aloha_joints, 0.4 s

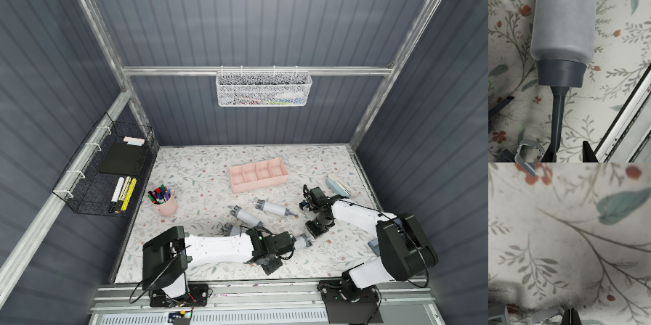R joints 20 87 43 -46 2 -9, 218 -234 21, 3 -2 -100, 47 -88 3, 2. L joints -74 95 61 -40 -4 -13, 100 -27 72, 14 -26 -95, -88 -48 0, 20. Camera -127 74 900, 64 -1 -77, -2 -100 0
[-1.300, 1.650, 1.059, -0.696, -0.067, -0.232, 0.22, 0.347, 1.512, 0.759, -0.799, 0.032, -0.158, 0.02]

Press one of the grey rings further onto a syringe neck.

[-1.282, 1.638, 1.018, -0.710, -0.056, -0.207, 0.23, 0.347, 1.532, 0.769, -0.813, -0.003, -0.165, 0.02]
